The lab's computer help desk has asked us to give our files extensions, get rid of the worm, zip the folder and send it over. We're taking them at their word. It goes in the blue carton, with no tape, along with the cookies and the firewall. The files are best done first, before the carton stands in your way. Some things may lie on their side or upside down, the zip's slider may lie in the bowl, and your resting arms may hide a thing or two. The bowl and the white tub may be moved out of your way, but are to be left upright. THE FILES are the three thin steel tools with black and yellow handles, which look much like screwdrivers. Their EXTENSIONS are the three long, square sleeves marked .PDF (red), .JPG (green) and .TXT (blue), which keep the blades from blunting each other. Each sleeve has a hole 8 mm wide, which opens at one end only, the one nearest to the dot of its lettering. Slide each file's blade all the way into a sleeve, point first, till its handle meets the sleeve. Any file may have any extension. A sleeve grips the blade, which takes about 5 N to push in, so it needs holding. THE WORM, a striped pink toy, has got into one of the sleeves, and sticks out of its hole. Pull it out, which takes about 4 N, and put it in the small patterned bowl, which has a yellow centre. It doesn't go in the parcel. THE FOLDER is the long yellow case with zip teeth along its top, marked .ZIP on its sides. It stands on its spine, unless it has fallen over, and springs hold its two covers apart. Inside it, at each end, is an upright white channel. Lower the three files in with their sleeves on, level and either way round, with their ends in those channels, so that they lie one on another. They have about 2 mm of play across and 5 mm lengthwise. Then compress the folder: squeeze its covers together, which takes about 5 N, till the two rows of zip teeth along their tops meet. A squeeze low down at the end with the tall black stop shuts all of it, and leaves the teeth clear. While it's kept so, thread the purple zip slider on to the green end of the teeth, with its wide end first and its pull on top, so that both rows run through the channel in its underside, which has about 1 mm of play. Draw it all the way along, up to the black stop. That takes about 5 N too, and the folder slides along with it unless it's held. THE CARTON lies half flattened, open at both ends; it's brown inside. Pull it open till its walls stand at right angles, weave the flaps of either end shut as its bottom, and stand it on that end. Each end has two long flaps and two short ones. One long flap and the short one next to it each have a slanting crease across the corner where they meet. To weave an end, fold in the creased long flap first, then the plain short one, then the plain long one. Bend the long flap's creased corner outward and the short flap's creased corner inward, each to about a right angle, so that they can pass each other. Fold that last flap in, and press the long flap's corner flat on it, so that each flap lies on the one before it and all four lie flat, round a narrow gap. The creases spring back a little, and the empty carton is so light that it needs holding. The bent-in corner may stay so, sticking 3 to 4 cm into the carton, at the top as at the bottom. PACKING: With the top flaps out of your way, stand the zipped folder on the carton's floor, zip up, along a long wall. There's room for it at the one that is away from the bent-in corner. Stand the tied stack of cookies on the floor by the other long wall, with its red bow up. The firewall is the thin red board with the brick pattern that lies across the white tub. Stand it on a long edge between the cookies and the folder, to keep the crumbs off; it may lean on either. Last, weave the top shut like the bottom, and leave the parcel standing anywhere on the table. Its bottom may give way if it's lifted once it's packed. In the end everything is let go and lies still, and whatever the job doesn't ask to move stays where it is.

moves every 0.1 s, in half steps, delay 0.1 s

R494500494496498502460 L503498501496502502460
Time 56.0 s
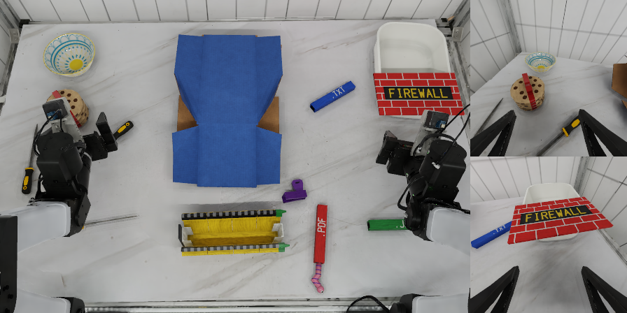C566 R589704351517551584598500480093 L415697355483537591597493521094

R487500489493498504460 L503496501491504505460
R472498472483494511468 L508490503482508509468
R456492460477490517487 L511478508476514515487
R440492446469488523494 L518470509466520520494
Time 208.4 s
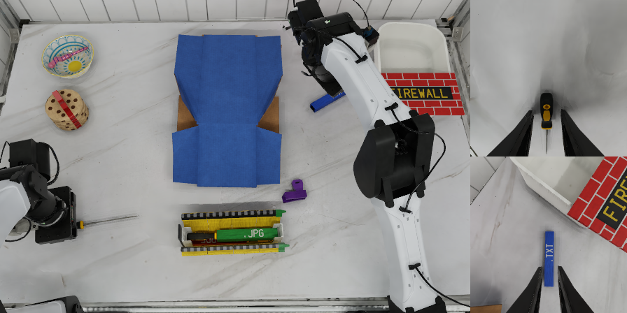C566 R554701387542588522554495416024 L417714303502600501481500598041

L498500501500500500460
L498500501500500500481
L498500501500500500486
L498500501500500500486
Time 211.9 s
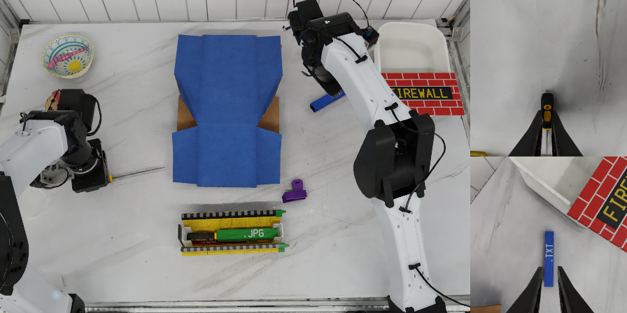C566 R554701387542588522554495416024 L430714328503600501475500597014

L503500496
L503500496
hold
hold
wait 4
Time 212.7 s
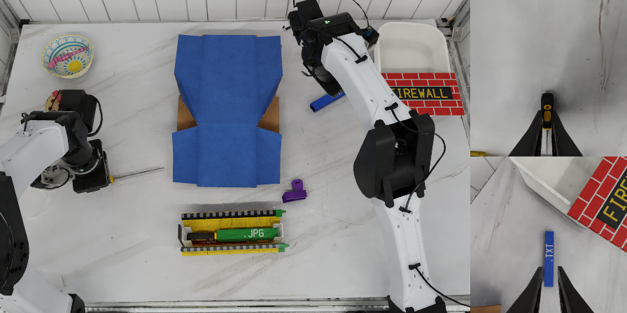C566 R554701387542588522554495416024 L430714328503600501474500597014

hold
L499500498500500500528
L499498498500500500528
L500498500500500500522
hold
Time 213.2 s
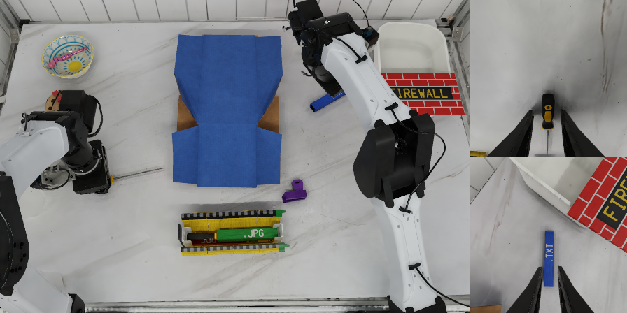C566 R554701387542588522554495416024 L430714328503600500474500597041

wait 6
L500482500
L500466500
L498446501501516497500
L498430505504534491500
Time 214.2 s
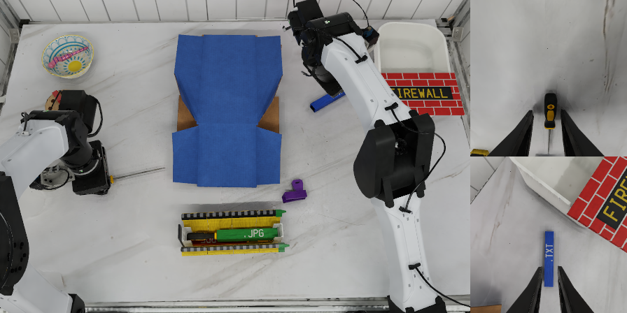C566 R554701387542588522554495416024 L430714327503600499474502597041

L497430504504562482500
L496438497501584477500
L494454494504598473500
L497462490507606471500
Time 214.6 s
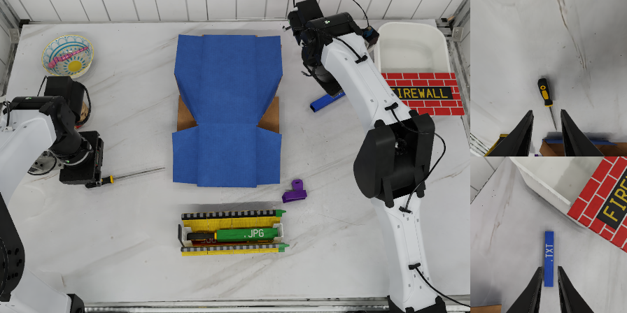C566 R554701387542588522554495416024 L429704328510599499501501600041

L500472491513610468500
L502474495516612467500
L502482499525612466500
L502490499530612466500
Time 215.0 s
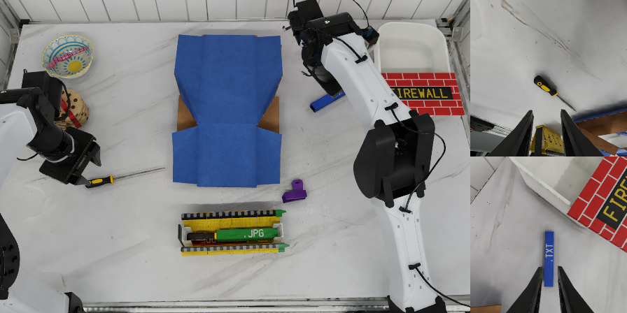C566 R554701387542588522554495416024 L426700326521598496543495590041

L502494499536612465500
L501496502540610465500
L501496506548608463500
L502494508556606464500
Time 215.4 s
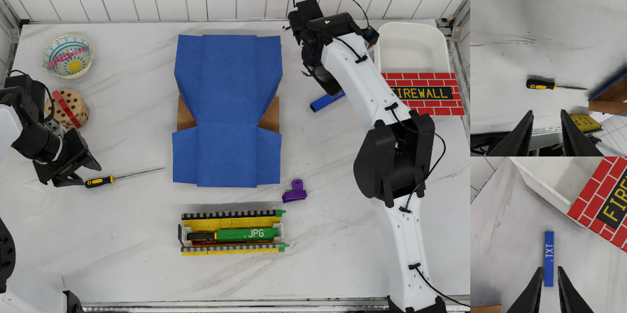C566 R554701387542588522554495416024 L423700324536593494581472551041

L503494510563604465500
L504494507568600466500
L505496504571598467500
L505498502574596468500
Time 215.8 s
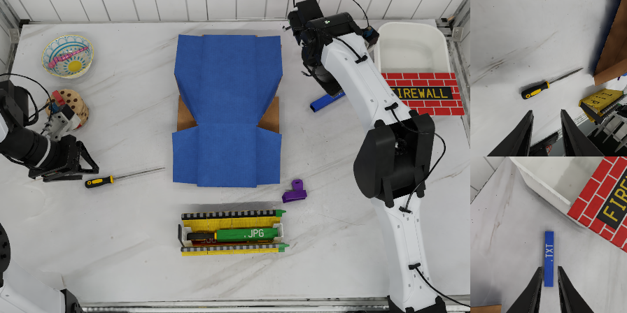C566 R554701387542588522554495416024 L421700326548588498588452499041

L506500506580592471500
L507500505585588473500
L506498506591582475500
L504496512596580476500
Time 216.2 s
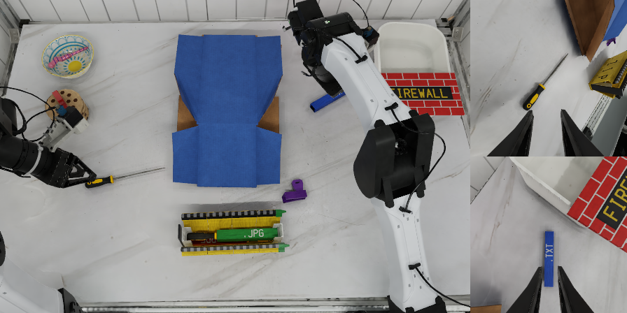C566 R554701387542588522554495416024 L420702327559581504570451448041

L503494514602574480500
L503492514603572482500
L503492514589558485500
L502490517577546487500
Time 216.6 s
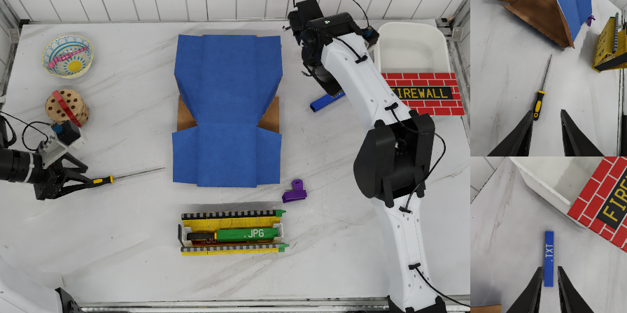C566 R554701387542588522554495416024 L420702329568572513542476412041

L505492513553528490500
L503492510534516491500
L502494508521508493500
L500494509516502492500
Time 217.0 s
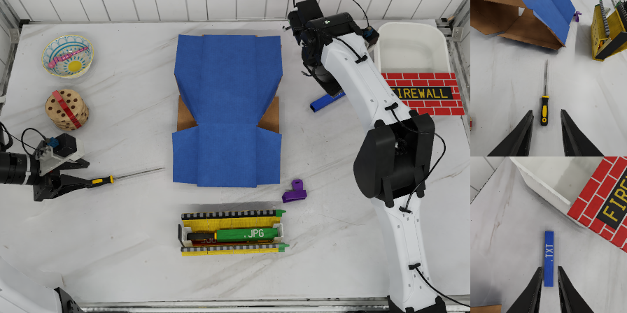C566 R554701387542588522554495416024 L420701331572567517526496404041

L499494507511500492500
L499494507510498493500
L499496507507498492500
L499496507507498492500
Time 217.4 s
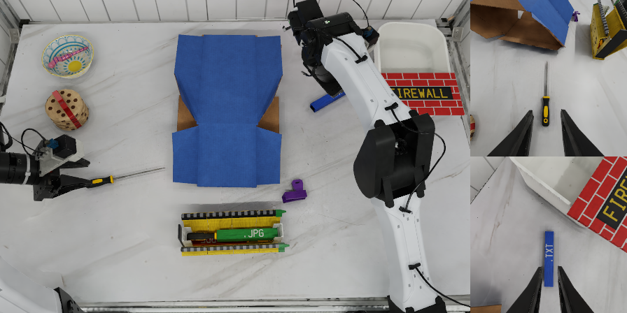C566 R554701387542588522554495416024 L421701331572567518525499403041

L498496505507498492500
L500496504507498492500
L500496504507498492500
L498496505507498492500
L498496505507498492500
L501496506507498492500
L501496506507498492500
R502518504500500500517 L503514505507498492500
R503536505500502500517 L506530506507500492500
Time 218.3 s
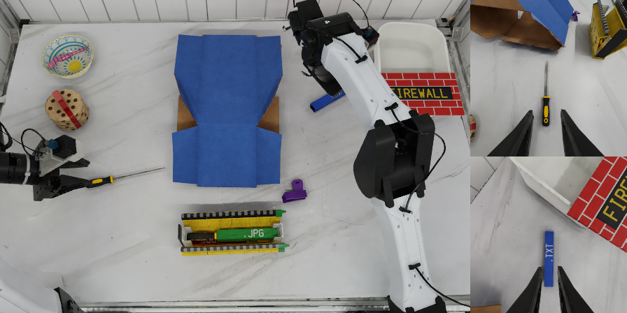C566 R554701387542588522554495416028 L420701331572567518525499403041

R505552509500502500509 L508546507505500493500
R506554515 L510548511507502492500
R505544518 L508534511508500494500
R506542520 L509528513511500494500
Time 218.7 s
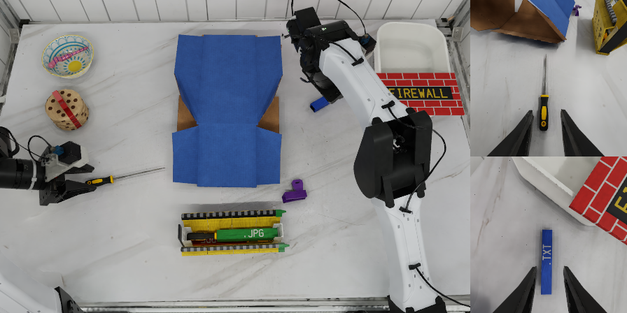C566 R555707386542588520554493416041 L421708331573566517525497403041

R505542518 L511522512511500494500
R505540513 L510518511508500494500
R506542511 L510516511507498492500
R506540511 L510514511505498493500
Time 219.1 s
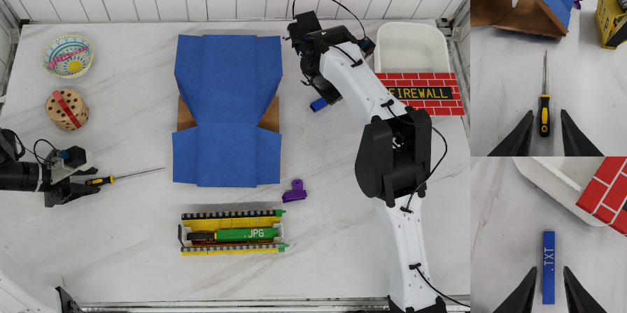C566 R555710387542588521553495416041 L421712331573566518524500403041

R505542509 L511514508504498491500
R506542508 L511512508504498491500
R506544506 L510512506504498491500
R506544506 L512512505504498491500
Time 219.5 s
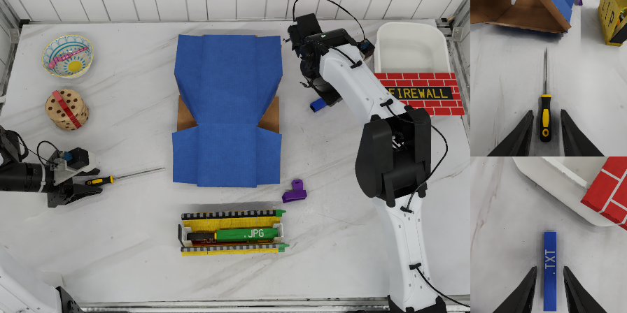C566 R555712388542588522553496415041 L422714332573566518523501403041

R506542506 L510508506503498492500
R506536506 L510504506503498492500
R505534504 L510500506503498492500
R505534502 L509498504503498492500
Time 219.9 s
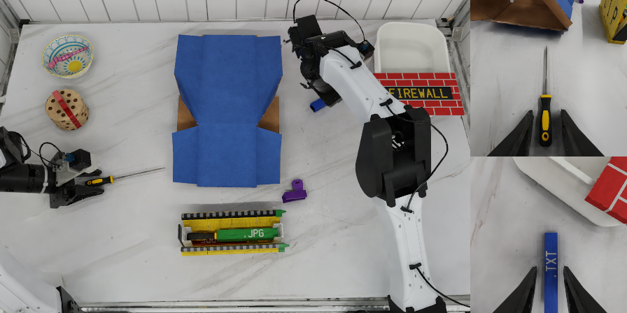C566 R555713388541588523553497415041 L422716332573567518523501403041

R505534502 L509498504503498492500
R505534502 L508498503503498492500
R505534502 L506498503503498492500
R505534502 L508498503503498492500
R505534502 L508498503503498492500
R505534502 L508498503503498492500
R505532502 L508498503503498492500
R505532502 L508498503503498492500
R504532500 L506498503503498492500
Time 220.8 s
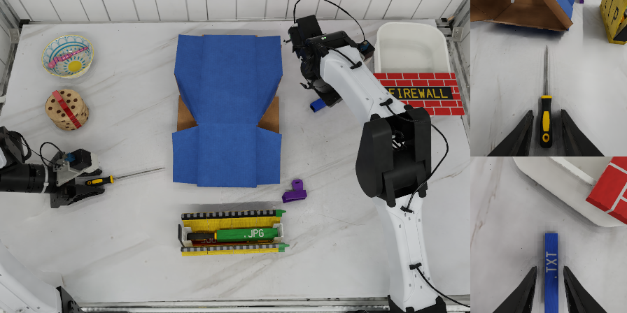C566 R556713389541588523553497415041 L422716332573566518524501403041

R502532499 L504498503501498493500
R502532499 L504500503
R502532499
R502532499
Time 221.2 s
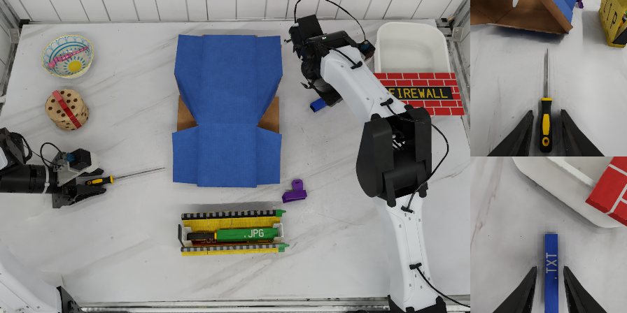C566 R556713389541588523553498415041 L423716333574564519524501403041

R502532499495498498500
R502530499
R502522499
R502514499
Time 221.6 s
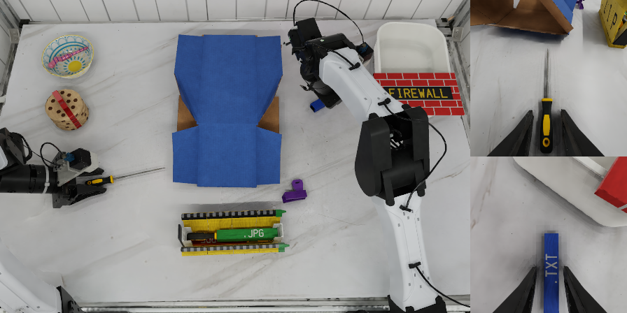C566 R556715389542588522553496415041 L423716333575564519524501403041

R502512499
R502510499
R502508499
R500508500
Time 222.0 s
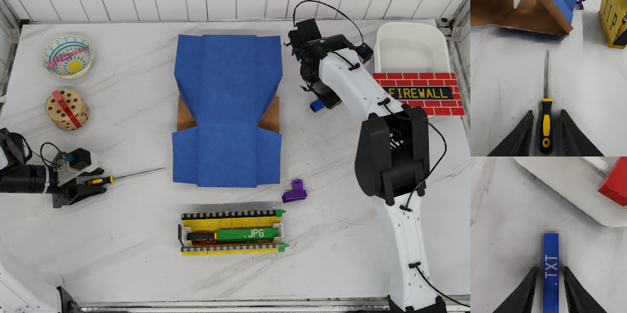C566 R556716389542588522553496416041 L423716333575563519524501403041

R500508500
R500508500
R500508500
R500506500
R500506500
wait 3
R500502500500502500460 L499500498500500500460
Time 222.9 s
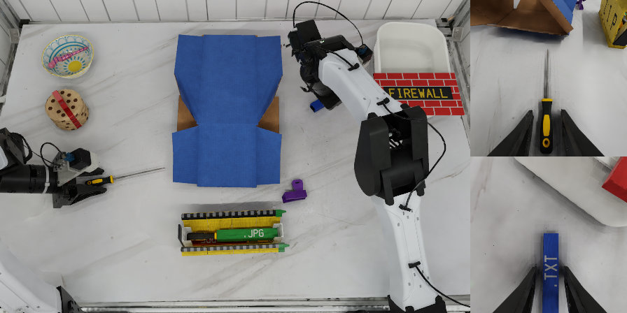C566 R556717389542588522553495416041 L423716333575563519524501403041

R500500500500500500460 L498498501501500502460
R500500500500500500482 L500500500501500502481
R500500500500500500481 L500500500500500500486
R500500500500500500481 L499500498500500500485
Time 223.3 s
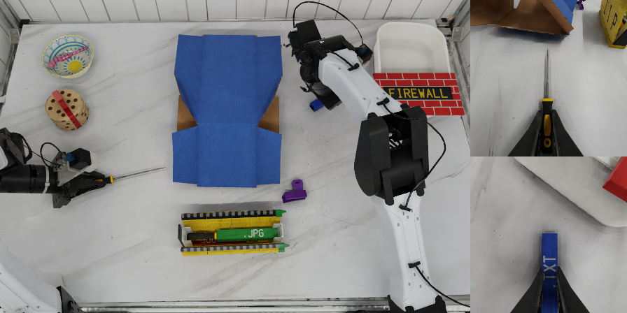C566 R556717389542588522553495416019 L423716333575563519525501403015

L499498498500500500485
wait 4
R500476500 L501480497
R500452500 L501462497
R500408496504502503490 L506418499
R499374489509502504490 L507376505507500501490
R501352477514504506490 L514346509509498500490
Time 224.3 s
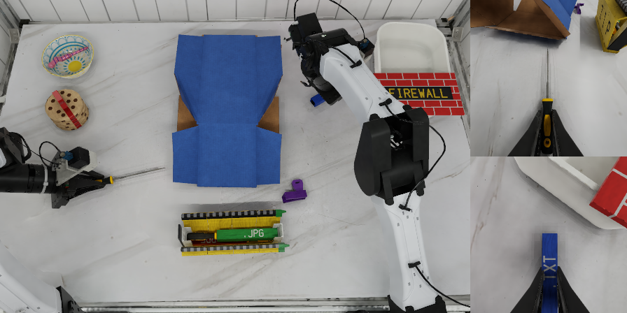C566 R556713390542588522553496416019 L424714332576563518525498403015

R500326470520504508490 L527340504507498496490
R498300471530506509490 L537346496503496492490
R497294472533506512490 L538350491500496491490
R496320463529508512490 L537348492500494491490
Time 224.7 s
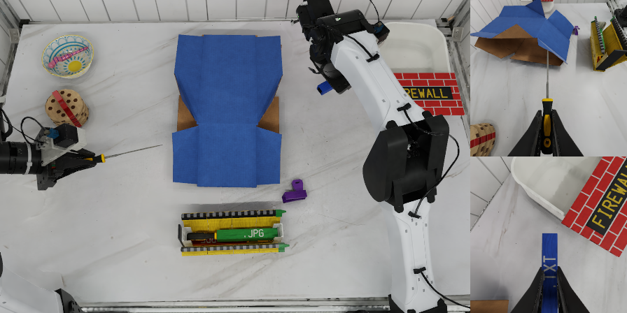C566 R557692387540587528552503415019 L426689335575562524525507403015

R495348455524508512490 L536344495503494492490
R493400440518508513490 L537342494503494492490
R490436433514510513490 L538344491503494492490
R486460439517508516490 L540348490502494490490
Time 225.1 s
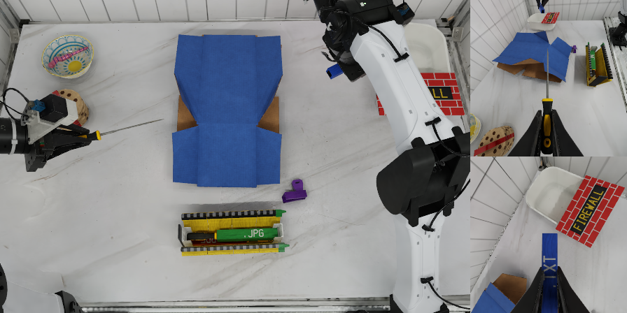C566 R558675382538586534548513413019 L431666336575560527527510404015

R479466459525508518490 L544350488502494490490
R478468475529506516490 L553352490500494487490
R476464485532506517490 L563356491498492483490
R477460494529504516490 L574364495496492480490
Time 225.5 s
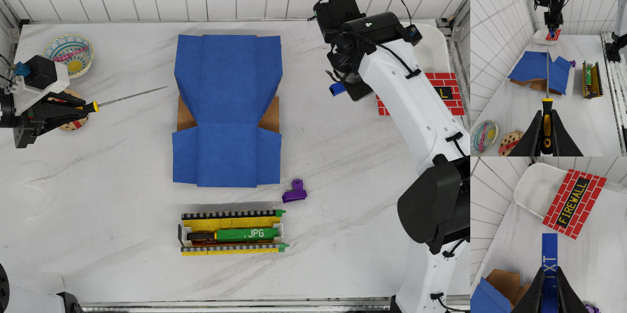C566 R559676373537587534545515412019 L436646337577557530528512405015

R479460495526502516490 L579372499494490476490
R481458499523502513490 L577406505481490481490
R481462499519500510490 L571436510467488486490
R482462500516500509490 L568468518456488489490
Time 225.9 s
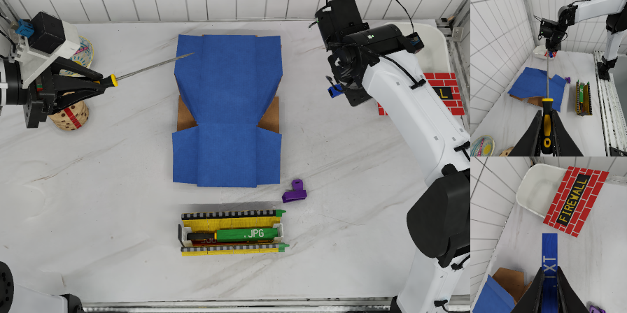C566 R558675372535585539542523412019 L450626336582550529530506405015

R483462498514498509490 L568490521447486494490
R484462495513498507490 L578500520446484497490
R484462495513498507490 L590500520449484498490
R484462495513498507490 L590518520453484497490
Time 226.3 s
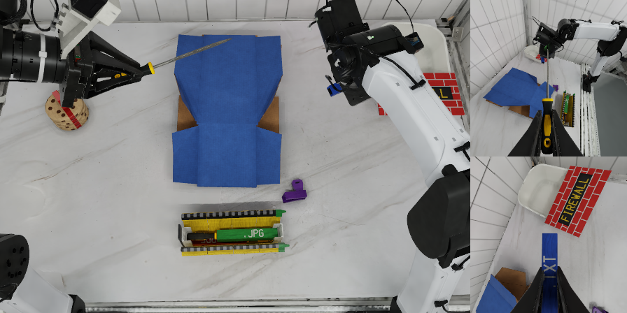C566 R558675373535585540541525412019 L465625338584551516531478407015

R484462495513498507490 L586532529461482496490
R486462494511498508490 L578562536465482498490
R486462494510498506490 L576580541471482497490
R486462494510498506490 L567580541486484494490
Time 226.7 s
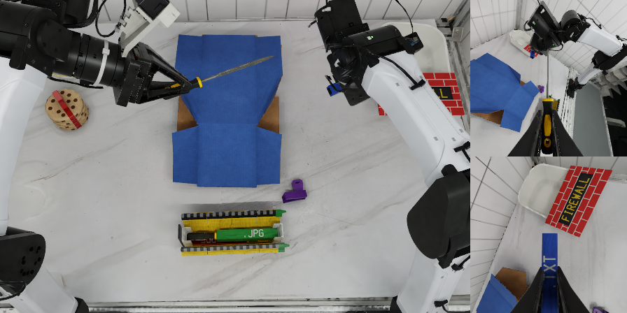C566 R558675373534585540541525412019 L478633337585553503532453417015

R486462494510498506490 L560576541496486493490
R486462494510498506490 L553570540508488489490
R486462494510498506490 L550566539516490487490
R487464493510498506490 L552570538517492484490
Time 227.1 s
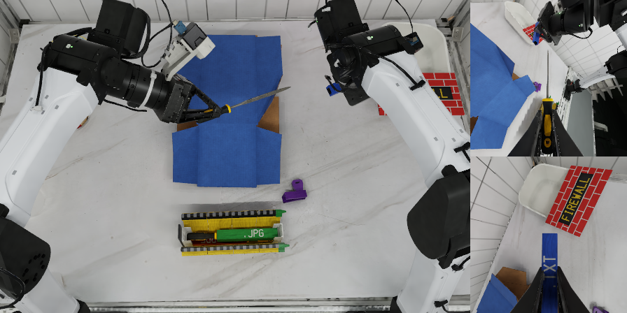C566 R557675373534585541542526413019 L489657338585553494535436432015

R491470496509500504490 L555570539517494484490
R496484497506500503490 L560542545519494485490
L566524551519496485490
L557502552519496488490
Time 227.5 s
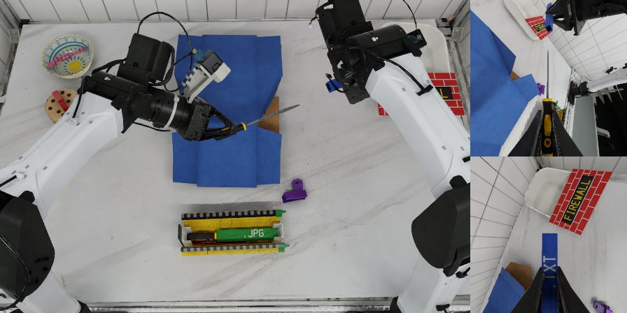C566 R556670372532584545542530414019 L495672338586550494535432435015

L545490546518496491490
L529480537519496492490
L520472533520496494490
L513468529520496494490
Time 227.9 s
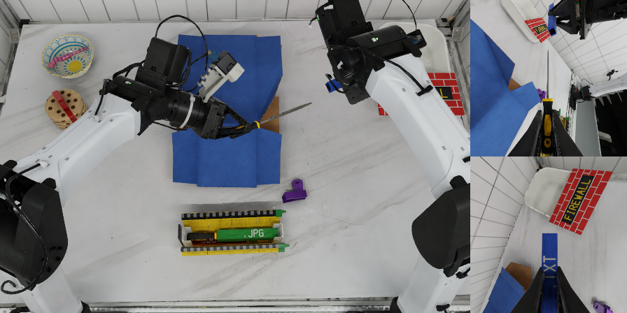C566 R556670372532583545542530414019 L502676341588548494533431436015

L510470528520496496490
L511472526520496496490
L511472526520496496490
L510472527519496497490
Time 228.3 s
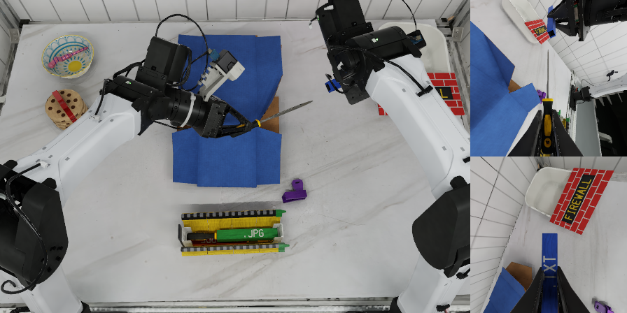C566 R556670372532583545541531414019 L502676342588547494533431435015

L509474525519496497490
L509474525519498497490
L509474525519498497490
L509474525519498497490
L509474525519496497490
L508476523517496498490
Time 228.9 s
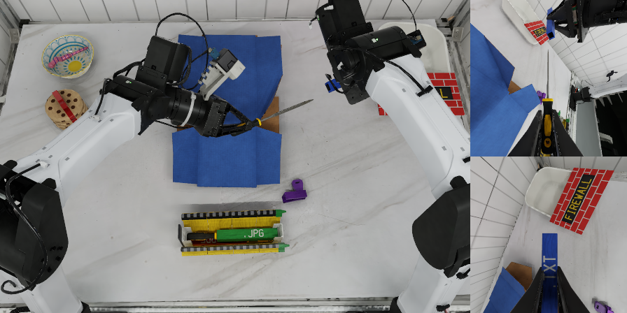C566 R556670372532583545541531414019 L503675342588547495533431435015

L507480521517498498490
L506480520515498499490
L506482520515498499490
L506484520515498499490
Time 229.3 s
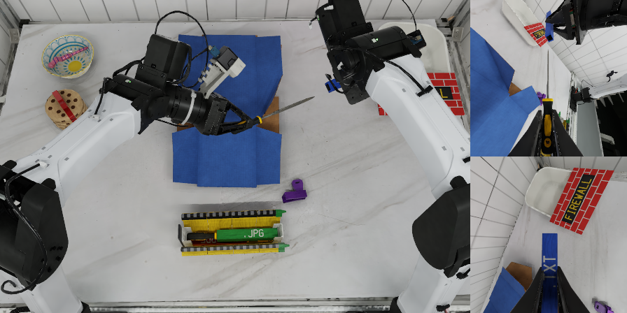C566 R556670372532583545541531414019 L503674343589546496532432434015

L505486518513496500490
L507488517513498500490
L507488517513498500490
L505486518513498500490
L505488518513498500490
L507488517513498500490
L506488515513498500490
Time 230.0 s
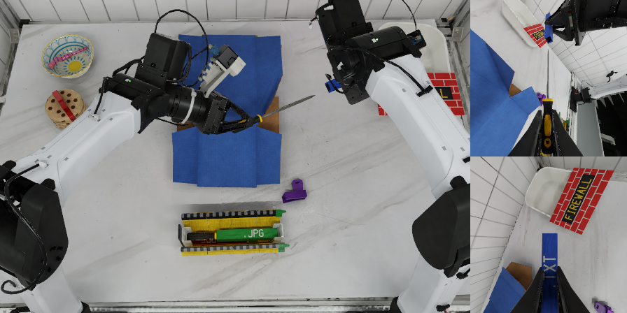C566 R556670372532583545541531414019 L503674343589546496532432434015

L504488516513498500490
L506490515513498500490
L506490515513498500490
L504488516513498500490
L506490515513498500490
L510490515511496499490
L516490514510496497490
L521492514507496496490
L524494515504496495490
L524498515503494496490
L518498513504494495490
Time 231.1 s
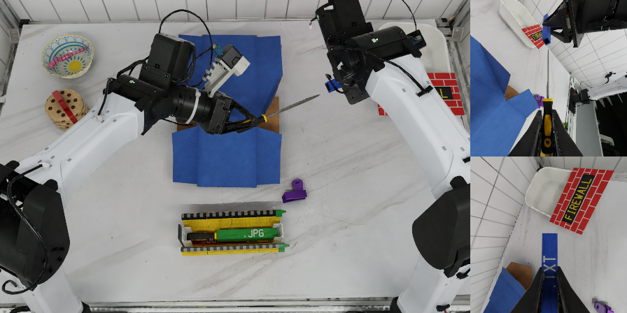C566 R556670372532583545541531414019 L505673343589545495531431434015

L512494514507496496490
L507496514508496498490
L505496513508496498490
L504498512508496498490
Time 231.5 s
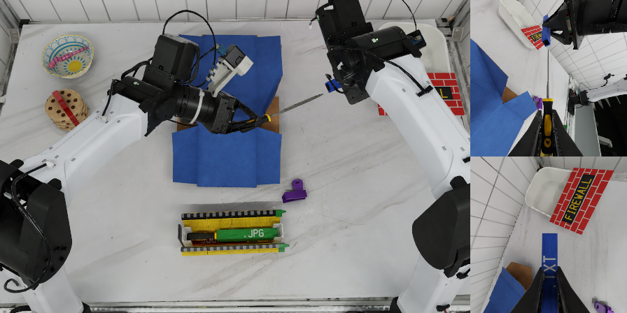C566 R556670372532583545541531414019 L507673343590544495531430435015

L504498512509496500490
L504498512509496500490
L503498510507498501490
L503498510507498501490
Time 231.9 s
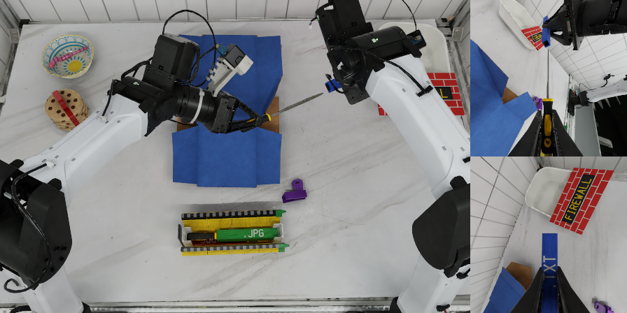C566 R556670372532583545541531414019 L507673343590544496531430435015

L503498510507498501490
L503498510509498500490
L504498512509498500490
L504498512509498500490
L504498512509498500490
L503498510509498500490
L503498510509498500490
L503498510507498501490
L502498508506498499490
L502498508506498499490
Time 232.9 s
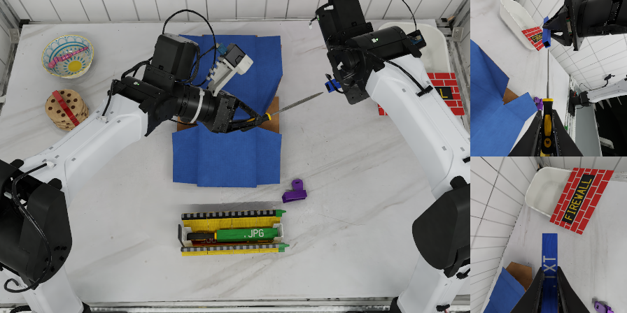C566 R556670372532583545541531414019 L507673343590544496531431435015

L502498508506498499490
L503498505
L501500506
L501500506
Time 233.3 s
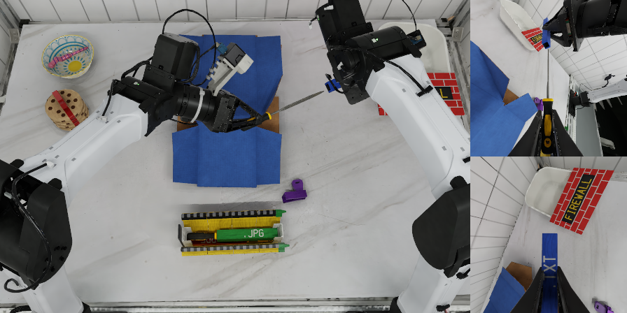C566 R556670372532583545541531414019 L507673344590543497531431434015

L503500505
L501500506
L501500506
L501500506
L503500505
L503500505
L502502504
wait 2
L504506503
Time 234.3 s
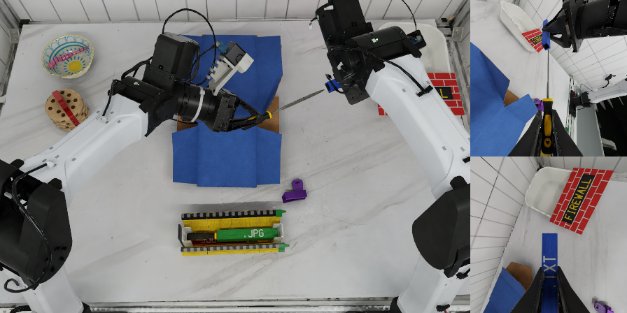C566 R556670372532583545541531414019 L507673344590543497531432434015

L506510503502496499490
L505508502
L503508501
hold
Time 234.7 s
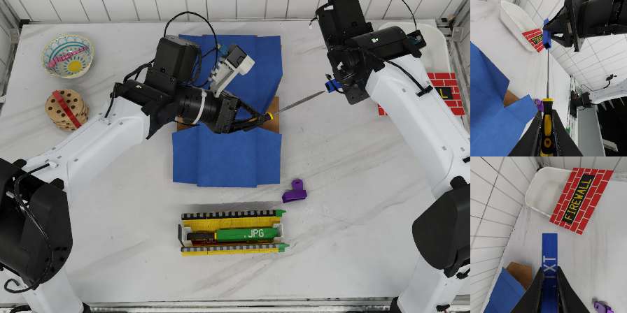C566 R556670372532583545541531414019 L508674344590543498531432434015

L500498504
hold
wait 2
R497500499
R495500498
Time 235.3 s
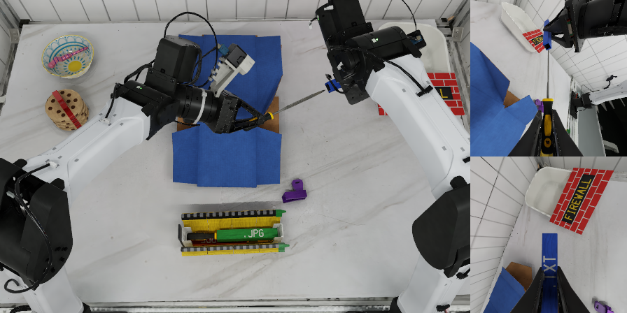C566 R556670372532583545541531414019 L508674344590543499531432433015

R491500496
R488500495
R488500495
R490500494
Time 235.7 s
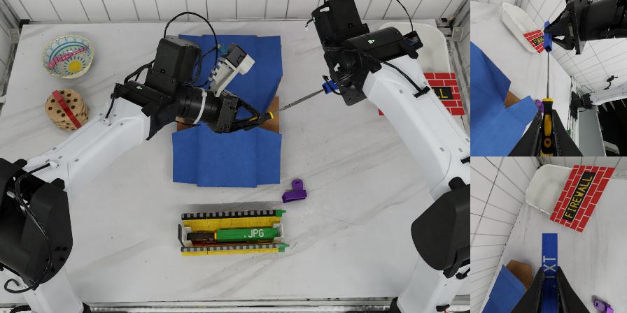C566 R554670371531584545542530415019 L508674345590543499532432434015

R496500497
hold
R501498497
R495498496
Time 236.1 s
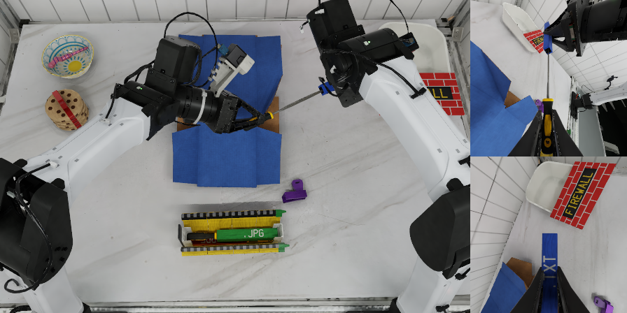C566 R552671371531584545542531415019 L508674345590543499532432434015

R492498493
R492498493
R492498493 L499498498
R490498494 L501498497500498500490
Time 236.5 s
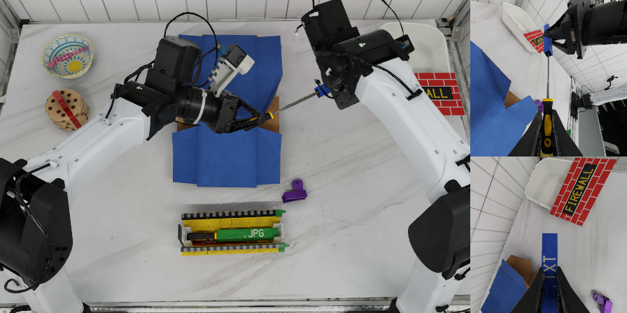C566 R550671370530584545542530415019 L508674345590543499532432434015

R486498494500502500490 L510496502
R477502492 L517494507502496499490
R461506487497494506490 L533488514506496499490
R444510484495490512490 L544484524510496497490
